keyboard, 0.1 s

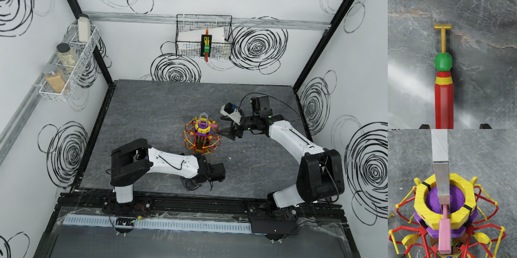R 125 724 497, -84 50 23, 27 1 96, 75. L 0 885 316, -14 95 28, 84 -4 54, 40. Camera 930, 1 84 55, 100 -1 0

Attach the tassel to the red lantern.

R> r6 s2 i1 e3 j2 L> a1 f3 w1
